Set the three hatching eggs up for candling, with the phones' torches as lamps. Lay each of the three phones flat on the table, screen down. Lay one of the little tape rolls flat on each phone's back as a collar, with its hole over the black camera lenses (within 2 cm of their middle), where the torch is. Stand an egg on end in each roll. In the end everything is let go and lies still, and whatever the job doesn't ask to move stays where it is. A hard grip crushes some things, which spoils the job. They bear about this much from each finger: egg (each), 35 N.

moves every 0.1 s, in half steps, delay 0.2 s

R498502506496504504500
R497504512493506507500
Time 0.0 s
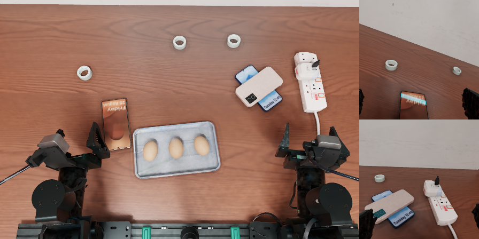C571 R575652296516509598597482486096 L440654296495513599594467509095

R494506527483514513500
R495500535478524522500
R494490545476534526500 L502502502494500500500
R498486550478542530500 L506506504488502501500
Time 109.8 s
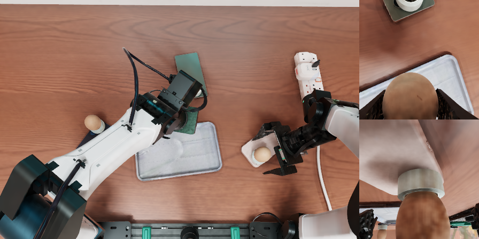C571 R556686286445583487525501403095 L504677311528590534594482471043

R519430514520500496500 L481518538541524507500
R527426514518500497500 L481520536537524507500
R523452512514498499500 L482520520523518510500
R523460512510496497500 L485520513517514509500
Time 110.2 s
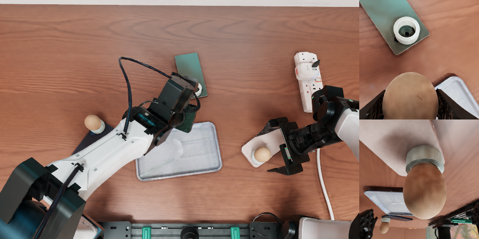C571 R558675287446584494524508403095 L504677319535578552589488457043

R521462506504496500500 L491518511517512507500
R523460508506496498500 L491520513514510505500
R521466508508496497500 L489526507511508507500
R519474507506496498500 L488528505507508507500
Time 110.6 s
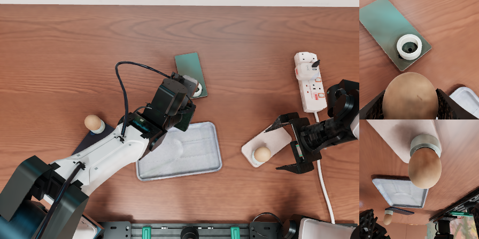C571 R560668287445584495524510403095 L504676322539571559586494450043

R517478507506496496500 L488530503503506508500
R517482507506498496500 L488532501501504508500
R515484507504498496500 L490534499498504506500
R514484505 L490538499496504506500
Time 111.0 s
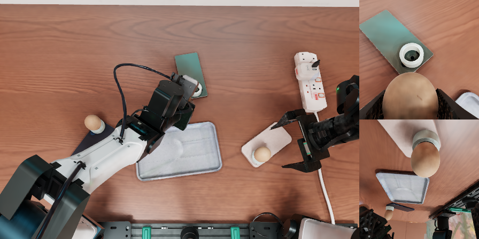C571 R562664287446584496524511404095 L504675324541566563585498447043

R515484507 L490540499496504506500
R514488505 L490540499496504506500
R513494507 L492540495495502506500
R510498505 L491538493493502507500
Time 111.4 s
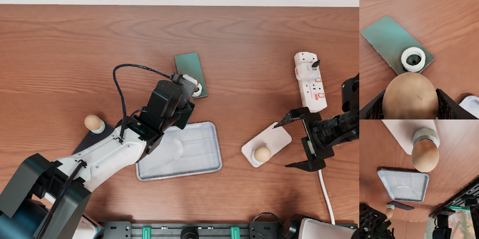C571 R563661287446584496524511404095 L504675325541564564584499446043

R510500505 L491536493493502507500
R508500503 L491536493493502507500
R508500503 L491536493492502505500
R508500503 L492530495494500504500
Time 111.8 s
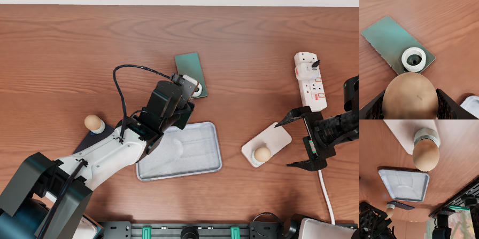C571 R563660287446584496525511404095 L504676325541565564584500446043

R508500503 L496516496
R504502502 L500504498
hold
hold
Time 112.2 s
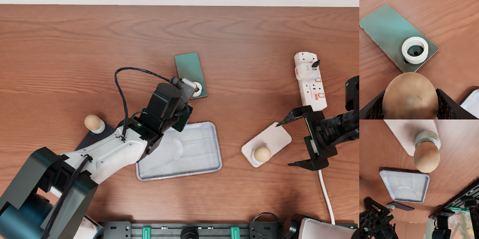C571 R564660288447585497525512404095 L503680324540567562584501446043

hold
L507496507504500496500
L511494517509500493500
L523490532519500486500
L528490544527500482500
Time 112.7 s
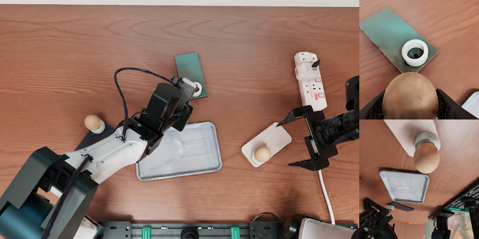C571 R564660288447585497525512404095 L504679326541564565584500446043

L530492550529500482500
L530496550529500482500
L528506546523500486500
L526512544517500489500
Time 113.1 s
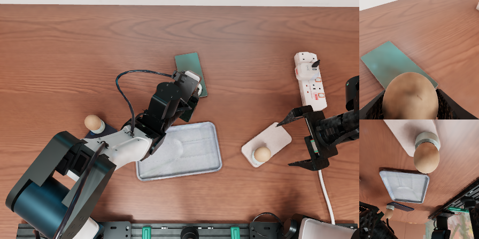C571 R564660288447585497525512404095 L510675335549543576584500446043

L523518538509500493500
L523514538508500495500
L521508532506500496500
L516508527506500496500
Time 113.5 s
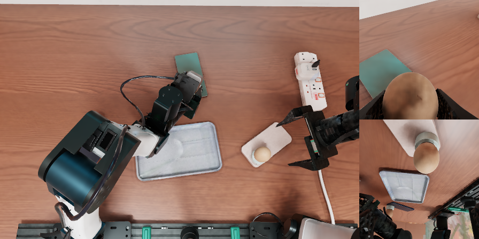C571 R564660288447585496525512404095 L512682339550538578584500446043

L512502521506500496500
L512500519506500496500
L509496517506500496500
L509502515
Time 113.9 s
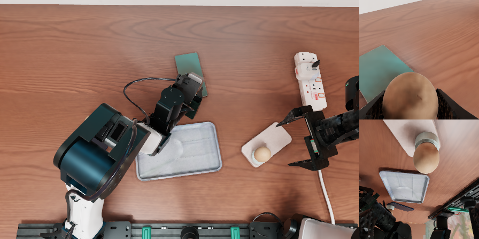C571 R564660288447585496525512404095 L513685340550537578584500446043

L507508513
L507508511
L505512512
L505516510
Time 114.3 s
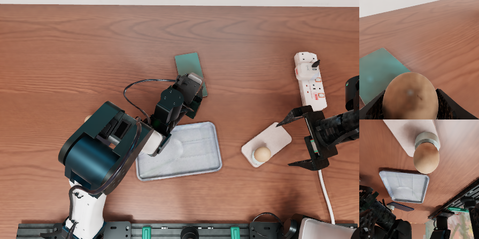C571 R564660288447585496525512404095 L513686340551534579584500446043

L505516510
L503514508
L503512508
L503508508
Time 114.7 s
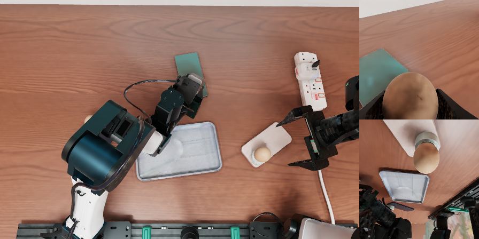C571 R564660288447585496525512404095 L514687341552534579584500445043

L503508508
L503508508
L501506508
L500506504
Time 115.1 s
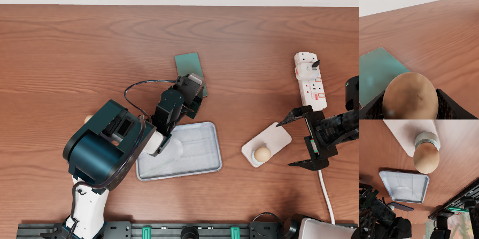C571 R564660288447585496525512404095 L514687341552534579584500445043

L500506502
L500504500
L498504500
L498504500
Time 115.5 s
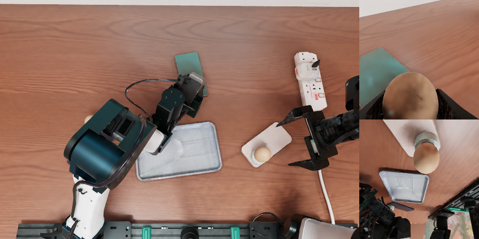C571 R564660288447585496525512404095 L514687342551534579584500445043

L498504500
L498504498
L498504498
L498504498
L498504498
L498504498
L500504498498500502538
L500504498500500502538
L500492502504500498519
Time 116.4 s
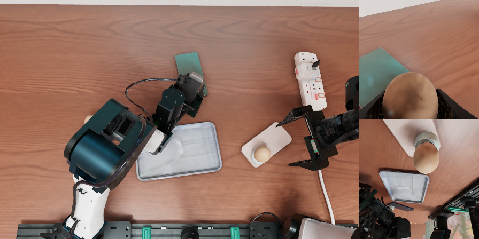C571 R564660288447585496525512404095 L514689341551536578584500445061

L504478504506500496500
L502480504506500496500
L502482504
L502476504
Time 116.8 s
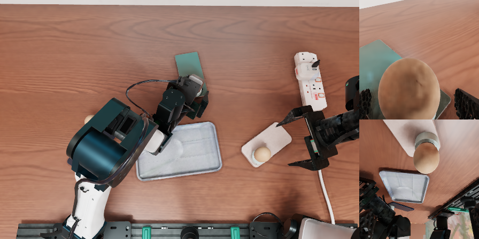C571 R564660288447585496525512404095 L514690341551537578584500445080

L502474502504500498500
L500458500508500495500
L500442498509500493500
L491430483511500493500
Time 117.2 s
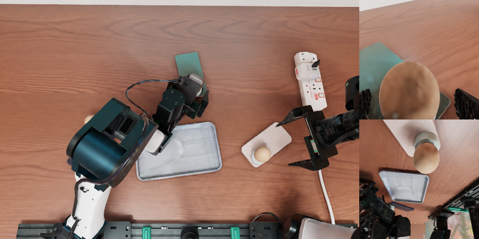C571 R564660288447585496525512404095 L514689341551536578584500445080

L479428468509500493500
L468436448508500495500
L463442441506500498500
L468456450
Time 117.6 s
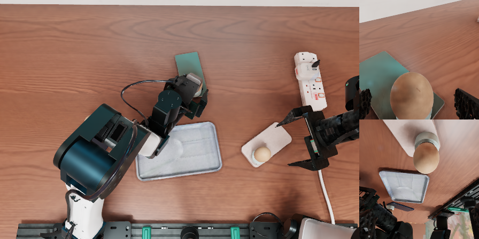C571 R564660288447585496525511404095 L511681337552531579584500445080

L472462456
L475470460
L475472462
L479474468
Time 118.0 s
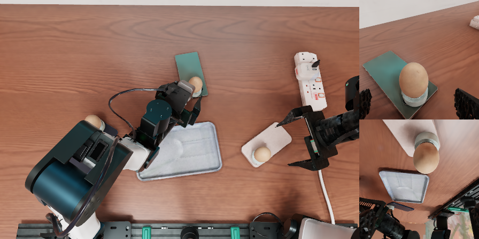C571 R564660288447585496525511404095 L506675329552530580584500445080

L482480471
L488488479
L489490483
L489492483
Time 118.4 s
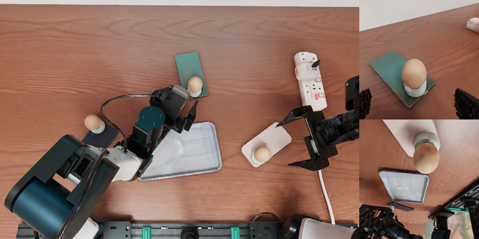C571 R564660288447585496525511404095 L504672325552529580584500445080

L488490481
L488488481
L488488479
L489490483
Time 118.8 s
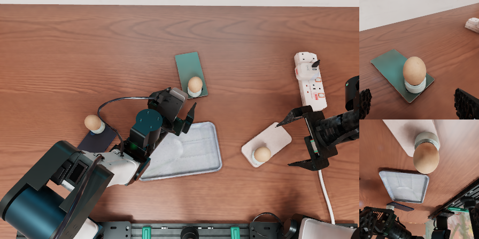C571 R564660288447585496525511404095 L502671323552529580584500445080

L493494489
L495496492
L495498492
L495498492
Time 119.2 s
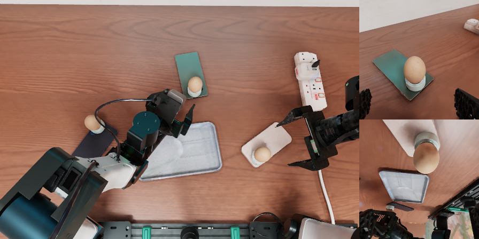C571 R564660288447585496525511404095 L502670322552529580584500445080

L495498492
L498498496
hold
hold
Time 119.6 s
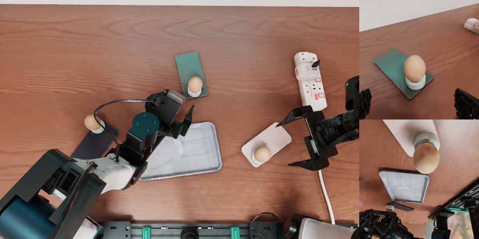C571 R564660288447585496525511404095 L501670321552529580584500445080

hold
hold
hold
hold
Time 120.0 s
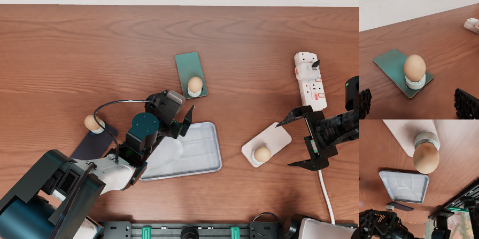C571 R564660288447585496525511404095 L501670321552529580584500445080

hold
hold
hold
hold
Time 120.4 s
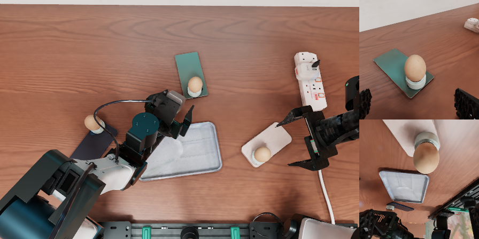C571 R564660288447585496525511404095 L501670321552529580584500446080

hold
hold
hold
hold
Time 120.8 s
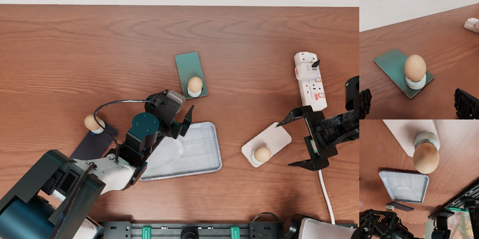C571 R564660288447585496525511404095 L501670321552529580584500446080

done
